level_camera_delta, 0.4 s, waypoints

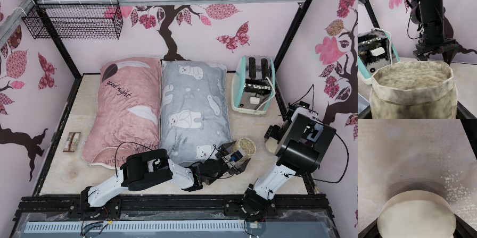R 418 838 430, -3 100 4, 83 5 -56, 81. L 239 772 369, 81 -2 59, 58 23 -78, 82. Camera 869, -1 82 57, 100 2 0

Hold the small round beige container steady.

R501514488494499498460 L497470498503500489459
